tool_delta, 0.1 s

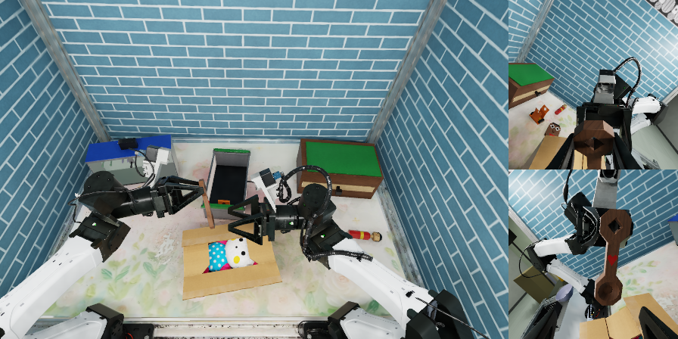R -35 556 317, -100 -4 -6, -7 54 84, 73. L -113 509 365, 97 -10 20, 10 -60 -79, 34. Camera 875, 2 77 64, 100 -2 0

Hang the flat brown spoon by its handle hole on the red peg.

R500500500500500500501 L511523499493503508466
